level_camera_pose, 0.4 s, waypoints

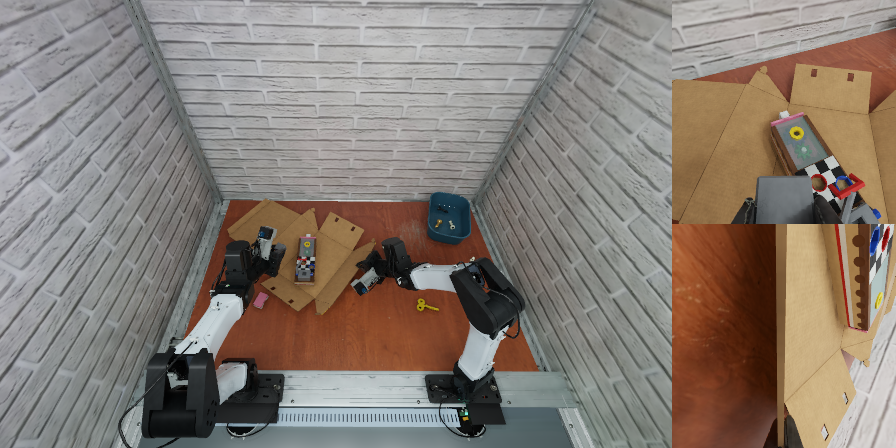R 94 845 497, -64 62 45, -51 -79 36, 2. L -176 721 480, 36 43 83, 92 0 -40, 30. Camera 901, 1 78 63, 100 -1 0
R523711374436562545449421536002 L456680370536543583592500460030

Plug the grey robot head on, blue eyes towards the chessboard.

R526711364444562555456422544000 L456680370536542583592500460024
